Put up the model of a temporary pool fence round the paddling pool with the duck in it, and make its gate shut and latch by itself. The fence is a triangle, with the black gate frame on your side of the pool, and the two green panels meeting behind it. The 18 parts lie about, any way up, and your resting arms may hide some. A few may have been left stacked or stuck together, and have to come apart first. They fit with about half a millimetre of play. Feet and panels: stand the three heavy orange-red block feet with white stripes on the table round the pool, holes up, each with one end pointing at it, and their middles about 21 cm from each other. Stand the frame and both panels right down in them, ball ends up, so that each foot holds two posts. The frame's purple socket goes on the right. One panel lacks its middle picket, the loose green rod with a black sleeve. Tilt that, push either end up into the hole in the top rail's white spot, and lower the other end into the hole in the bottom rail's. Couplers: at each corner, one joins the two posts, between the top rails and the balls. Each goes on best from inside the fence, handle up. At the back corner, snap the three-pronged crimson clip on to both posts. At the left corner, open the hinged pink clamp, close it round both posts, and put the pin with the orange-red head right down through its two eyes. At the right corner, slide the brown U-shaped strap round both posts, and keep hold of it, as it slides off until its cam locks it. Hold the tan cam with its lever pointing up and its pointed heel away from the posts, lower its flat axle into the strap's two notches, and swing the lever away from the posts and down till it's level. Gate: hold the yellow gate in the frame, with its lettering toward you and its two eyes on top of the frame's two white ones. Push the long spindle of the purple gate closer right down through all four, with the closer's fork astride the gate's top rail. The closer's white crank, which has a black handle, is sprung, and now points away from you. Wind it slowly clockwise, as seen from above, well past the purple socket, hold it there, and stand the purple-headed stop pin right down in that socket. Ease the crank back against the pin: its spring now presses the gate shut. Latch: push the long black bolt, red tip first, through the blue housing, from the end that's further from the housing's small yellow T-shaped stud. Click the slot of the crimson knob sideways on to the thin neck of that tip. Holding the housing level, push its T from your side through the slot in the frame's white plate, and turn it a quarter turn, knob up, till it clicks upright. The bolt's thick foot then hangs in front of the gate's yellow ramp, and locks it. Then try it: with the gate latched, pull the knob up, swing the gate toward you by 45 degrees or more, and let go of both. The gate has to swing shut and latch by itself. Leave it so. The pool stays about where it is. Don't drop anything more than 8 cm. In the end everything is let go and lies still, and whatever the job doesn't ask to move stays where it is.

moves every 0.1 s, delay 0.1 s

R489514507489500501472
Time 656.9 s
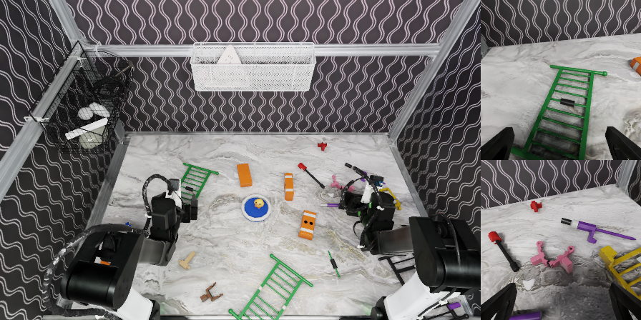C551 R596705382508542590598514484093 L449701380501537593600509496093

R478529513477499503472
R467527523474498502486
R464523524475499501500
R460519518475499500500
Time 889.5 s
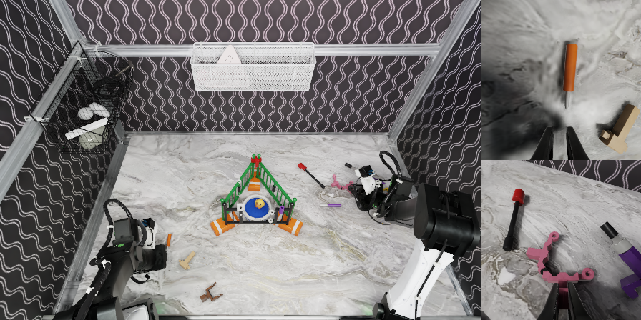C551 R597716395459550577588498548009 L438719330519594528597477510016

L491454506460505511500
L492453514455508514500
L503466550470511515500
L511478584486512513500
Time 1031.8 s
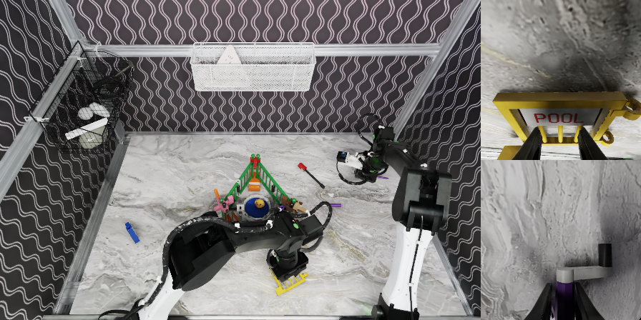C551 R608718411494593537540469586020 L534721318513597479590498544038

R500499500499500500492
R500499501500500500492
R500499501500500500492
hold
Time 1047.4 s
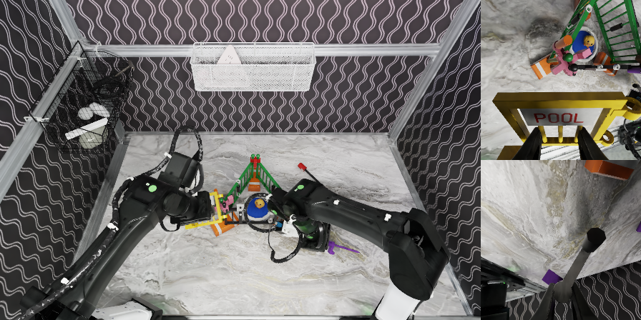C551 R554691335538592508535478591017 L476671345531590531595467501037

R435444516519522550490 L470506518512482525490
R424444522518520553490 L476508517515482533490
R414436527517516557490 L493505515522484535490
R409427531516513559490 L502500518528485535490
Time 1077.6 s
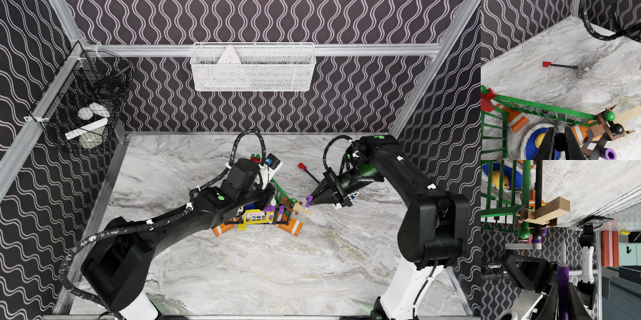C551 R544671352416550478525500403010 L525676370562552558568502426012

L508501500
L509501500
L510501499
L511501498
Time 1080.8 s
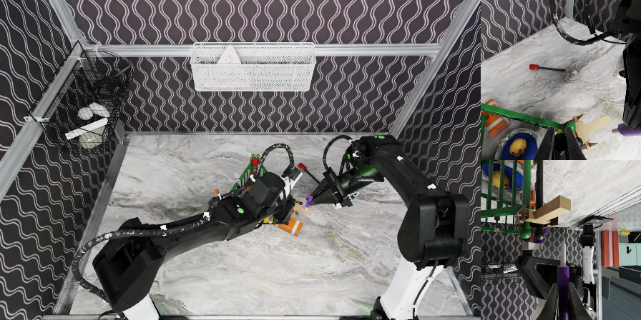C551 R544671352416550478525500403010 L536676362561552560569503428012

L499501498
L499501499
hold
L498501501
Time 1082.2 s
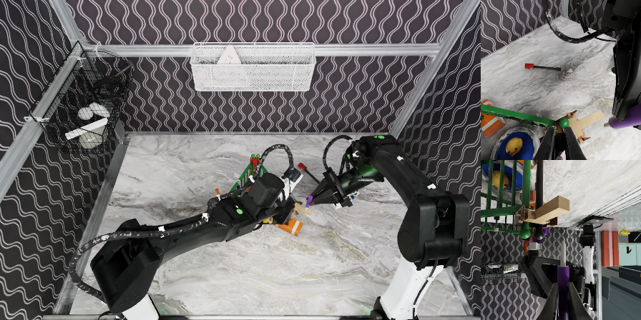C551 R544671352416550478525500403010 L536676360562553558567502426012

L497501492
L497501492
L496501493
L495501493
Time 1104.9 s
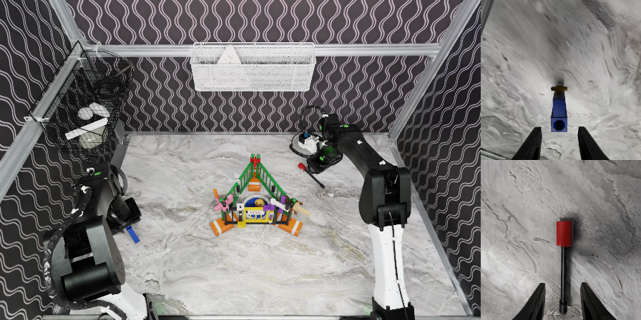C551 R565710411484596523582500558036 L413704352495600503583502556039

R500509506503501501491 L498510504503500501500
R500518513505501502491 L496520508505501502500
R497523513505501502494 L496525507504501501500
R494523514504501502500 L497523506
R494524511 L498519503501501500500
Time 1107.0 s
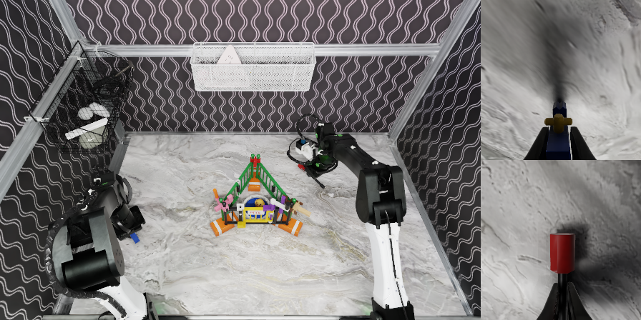C551 R563721413483595525582500557007 L413715351495600503583502555015

R501499500500500500494 L499499500501499501493
R501500500500500500494 L499499500501499501493
R501500500500500500494 L499499500501499501493
hold
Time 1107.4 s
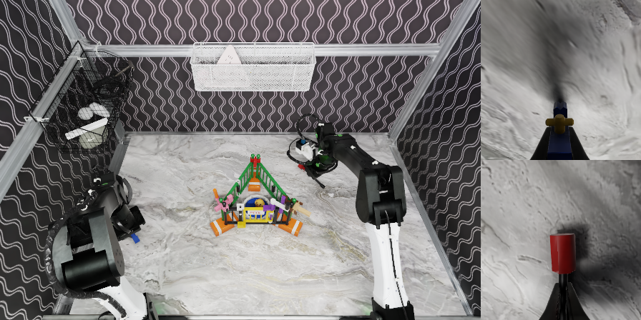C551 R563721413483595525582500557007 L413715351495600503583502555015

hold
hold
hold
hold
R502493490495501499494 L504490491496500498490
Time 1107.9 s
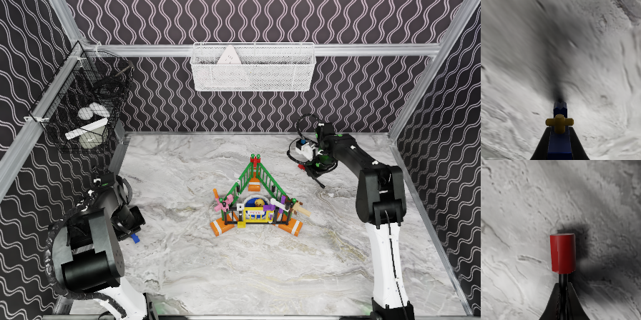C551 R563721413483595525582500557007 L413715351495600504583502555015

R505487481490503498494 L507481481491500497490
R509472481490513497494 L510469488494498495490
R512460485492523495494 L510459501500496494490
R503446471493533493494 L523458504505494491490
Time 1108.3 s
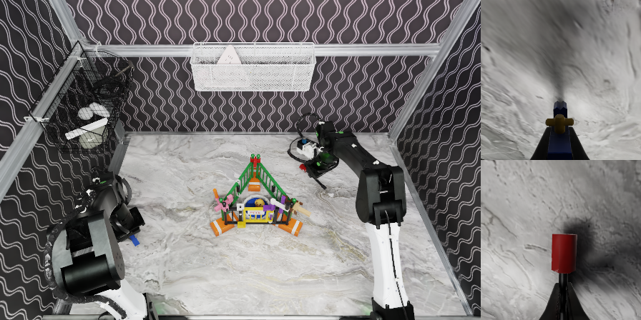C551 R565717410485597519586503550007 L414710349497600499582503557015

R493432455494539491494 L538461500505494487490
R486421439497542490494 L542464500508487491490
R487417431499544490494 L539464507511479496490
R498425425502547489494 L546484513509476502490
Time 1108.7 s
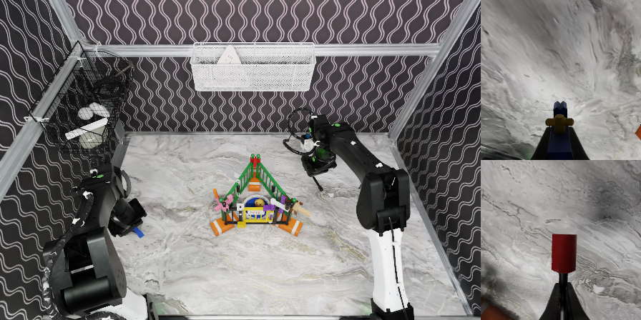C551 R558698396498598517598499518007 L423698350503600510575492565015

R509434424503549488494 L555506514505475504490
R517441423506551489494 L565535502496485505490
R520441425510552490494 L565549492492493506490
R512444437518550499494 L539544488491495506490
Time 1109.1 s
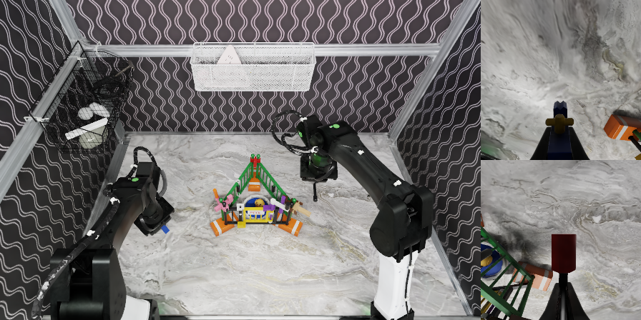C551 R556682376511598518598493480007 L442702350499599511569493572015

R502447449526547507494 L514533489492495505490
R491484455522539510494 L497516497497494504490
R482519460516531511494 L495508501499496504490
R482553467509525509494 L496504502499498503490
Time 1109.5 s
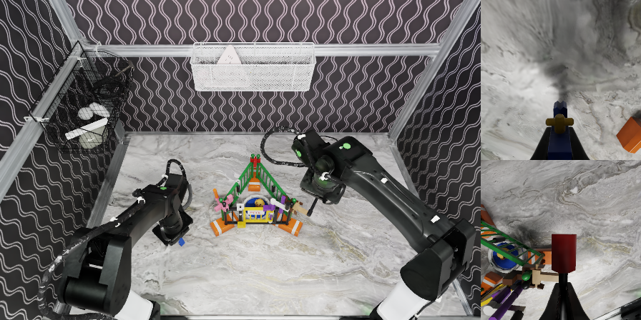C551 R552673354514595529582506443007 L449711346496600504567500574015

R482567474506521507494 L496504501499499503490
R488567476506517506494 L497504500498500503490
R491563474507513507494 L497504499498500503490
R502557471505509503494 L497503499
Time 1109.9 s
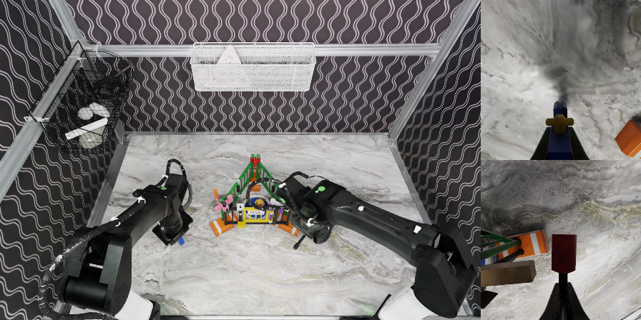C551 R548698342517596523574503432007 L449712347496600504566500575015

R511553470502506499494
R512536481501504497494
R511523490501503497494
R506509499502502498494
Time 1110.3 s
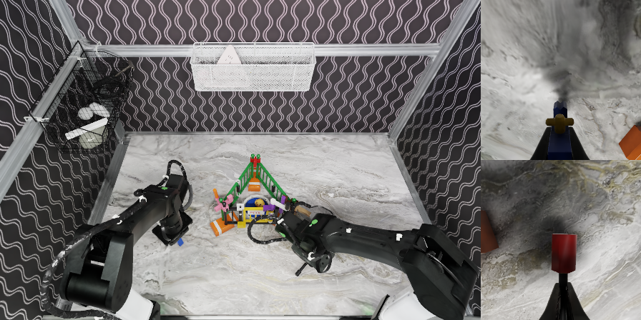C551 R552715331520596519570499429007 L448713347494600503566502575015

R504503501502502498494
R505500501502501498494
R505499500502501497494
R506499500501501497494
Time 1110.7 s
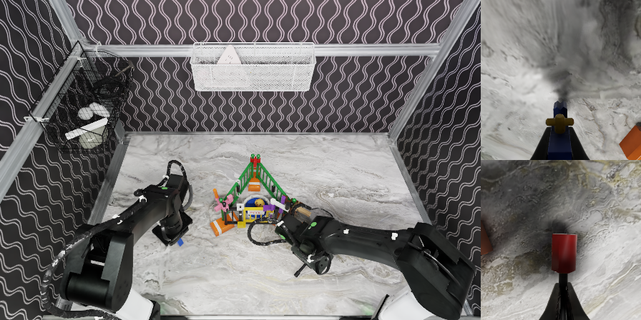C551 R551717331519596520569501428007 L448713347494600503566502575015

R507498499501500497494
R507498499501500496494
R507498499501500496494 L501499501
R506498500501500497494 L501499501
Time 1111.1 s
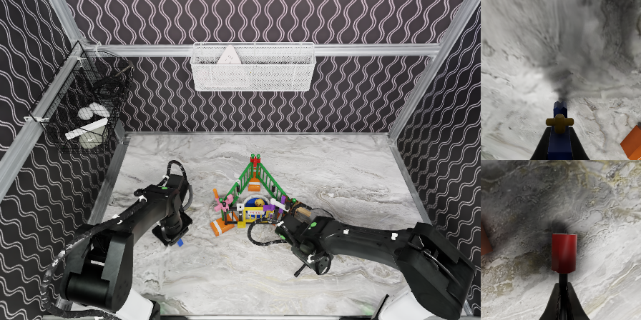C551 R552717331520596520569500428007 L448713346493600502566503575016

R504498500
R503499500
R502499500
hold
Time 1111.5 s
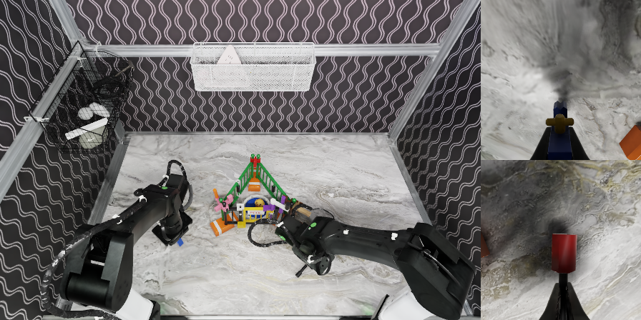C551 R553717331522595520569499428007 L448712347494600502566502575016

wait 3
R498502501 L501503502
R497505502501500502494 L501505503501500499490
R496507503 L501506504
R497508503 L501507503
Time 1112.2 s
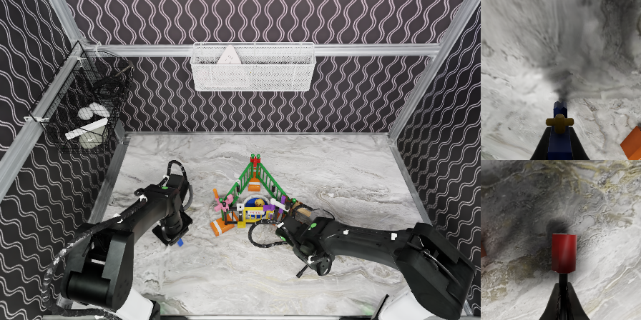C551 R554718330523595520569499428007 L448713347493600502566503575016

R497509503501500501494 L501509500
R498510501 L500510498500500500490
R498509501 L500510496
R498507502 L500508496
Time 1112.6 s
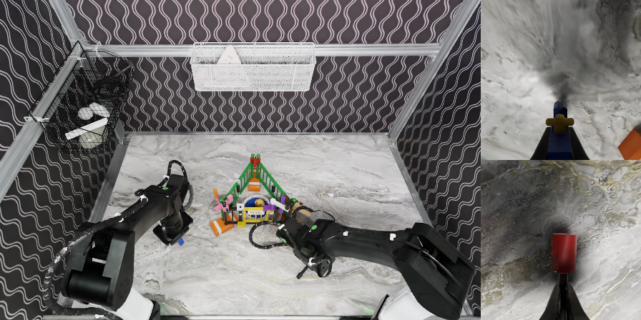C551 R554720330522595520569499428007 L448714348494600503566502575016

R497505503 L500507497
R497504503 L499506497
R497504502 L499506496
R497504502 L499506496
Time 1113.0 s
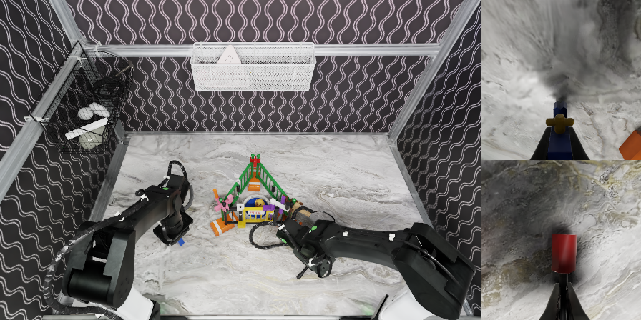C551 R554720330522595521569500428007 L448714347494600503566502575016

R498504502 L500505497
R498502502 L500503499
R498501501
hold
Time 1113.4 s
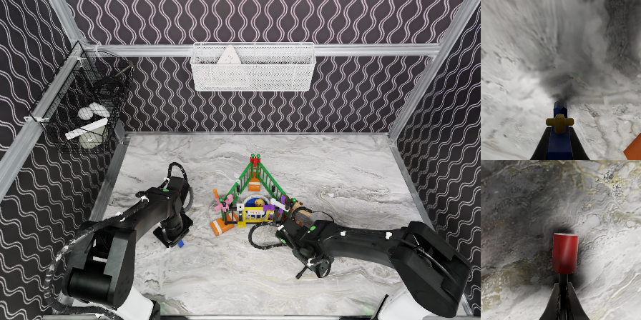C551 R553721331522595521569500428007 L448715347494600503566502575016

hold
hold
R499500500499500500524 L500501500500500500518
R499500500499500500524 L500501500500500500518
R499500500499500500517 L500500500500500500514
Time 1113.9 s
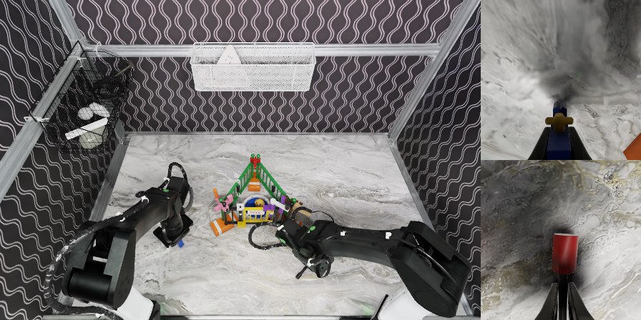C551 R554721331523595521569499428028 L448716347494600503566502575032

hold
hold
hold
hold
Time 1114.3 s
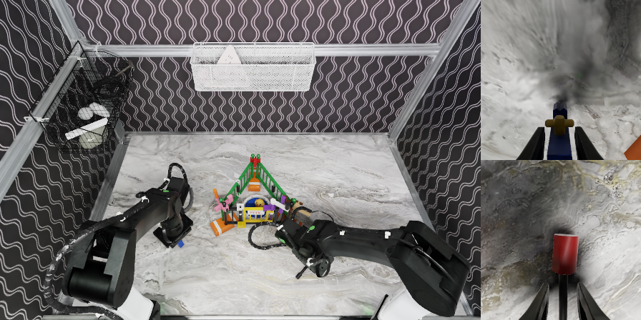C551 R553721331523595521569499428029 L448716347494600503566502575032

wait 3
R505492490496501497510 L498489489495499501507
R511483481493502494510 L496480479490499502507
R506474473488496495506 L497469481492499501500
R500467468484490498500 L498461485495500501500
R495457495487491511500 L502456503504503500500
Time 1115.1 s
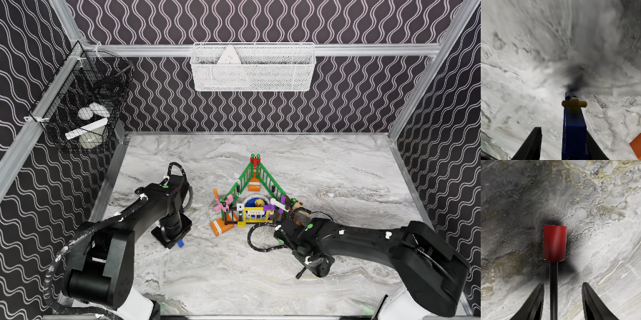C551 R553718327525596514570492429039 L448711343492600496566508575039

R494450523491494522500 L504455519511505499500
R518463545496504523500 L525460526518518499500
R538481552499510518500 L546464527522531499500
R536505523495506508500 L570470518526543500500
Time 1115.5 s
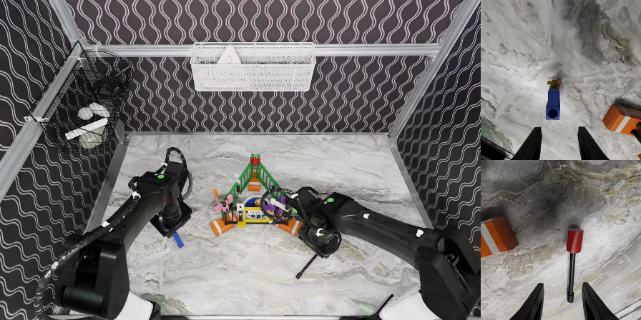C551 R555706337506600507567502426039 L452699349494600507572500570039

R521518501493500503500 L581472515529548499500
R504516491495495501500 L589471512533548498500
R502511491496496500500 L591472511536546497500
R501502497 L592482504536541497500
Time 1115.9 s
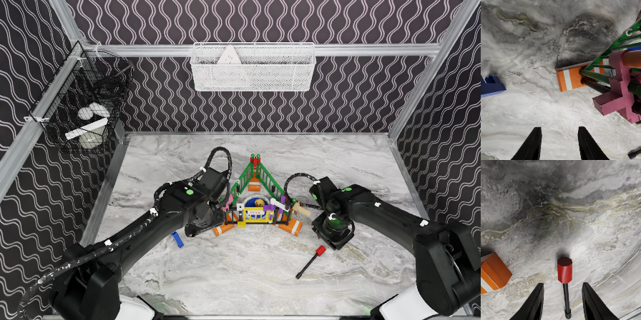C551 R562709340502600501563499422039 L479692348505595531596487524039

L593490498536538496500
R502500499 L591498487535535496500
R502499499 L589505481533532496500
R502500499 L584508470532530494500
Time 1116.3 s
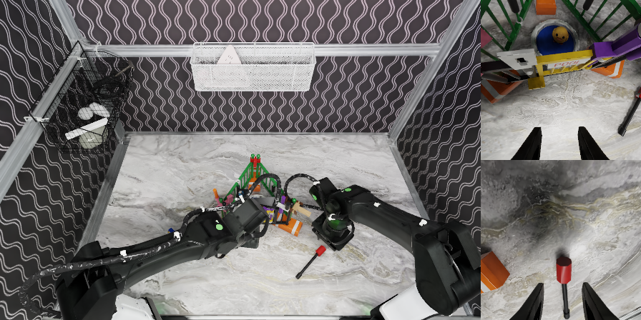C551 R562710339501600500564499423039 L511694338527582551595487470039

R502500499 L580506461531528492500
R502500499 L569510444525530491500
R501499499 L562515431520532491500
L541525458513521497500
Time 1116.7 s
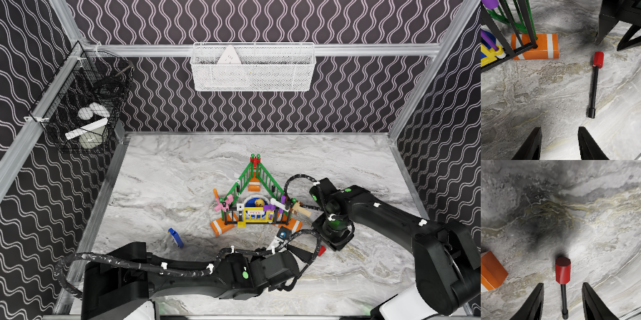C551 R562710339502600500565499424039 L531704317547570553577496436039

L525533489509510502500
L514519511507502500500
L510503513505500497500
L511488509504500493500
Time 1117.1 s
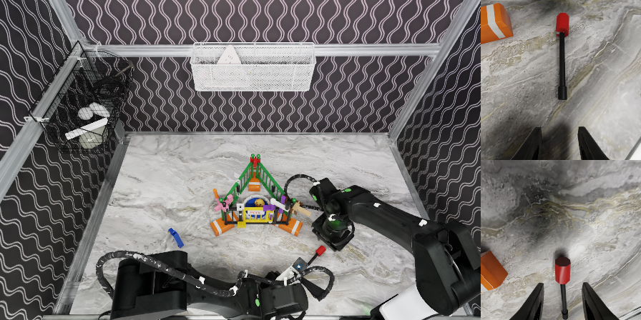C551 R562710339502600500565499424039 L535715311548572551570504429039

L510487507504500493500
L508488507504499494500
L507489507503499495500
L506491506503499496500
